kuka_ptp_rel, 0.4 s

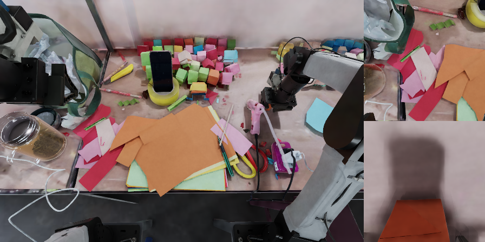R joints -13 126 94 -55 -1 -6, 416 -319 16, 5 1 -100, -11 -99 -1, 52. L joints 12 77 98 -85 6 12, 274 273 303, 44 0 -90, -1 -100 -1, 92. Camera 67 18 571, 47 -1 -88, 0 -100 1

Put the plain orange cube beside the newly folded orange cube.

R: PTP_REL {A1 1.19, A2 -2.84, A3 10.22, A4 -10.27, A5 -2.36, A6 -6.64}
R: GRIP(52.2)
